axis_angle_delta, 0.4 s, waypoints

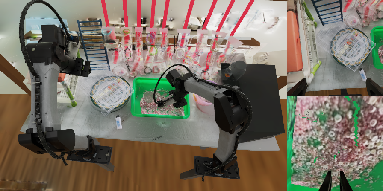R 308 -102 18, 1 0 -100, 91 42 1, 15. L 283 356 302, 46 0 -89, -2 -100 -2, 93. Camera -125 49 871, 48 3 -87, 10 -99 2

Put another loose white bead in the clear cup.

right position: -0.1 0.1 3.2; rotation: -0.20 0.31 -0.93 0.3; gripper: 0.1
left position: 0.0 0.0 0.0
